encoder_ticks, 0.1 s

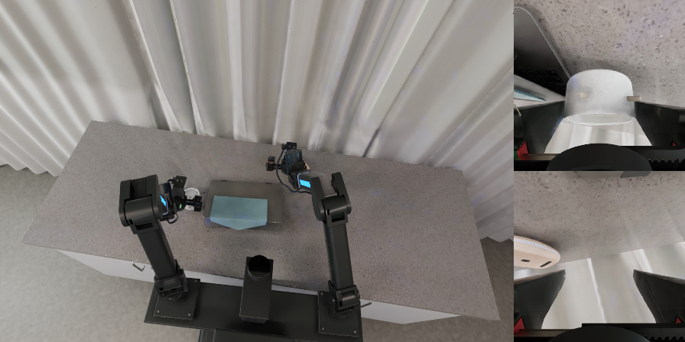R joints 19 140 85 14 -3 19, 559 -51 84, 70 29 -66, -14 95 26, 84. L joints 20 113 34 24 24 16, 357 302 64, 61 -22 -76, 13 98 -17, 81. Camera -129 14 1128, 52 3 -86, 9 -100 2
2260,3640,3015,2211,2013,2260,84,2272,3338,2436,2316,2324,2235,81

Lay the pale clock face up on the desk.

2225,3674,3089,2109,1984,2140,84,2304,3408,2391,2487,2315,2331,41
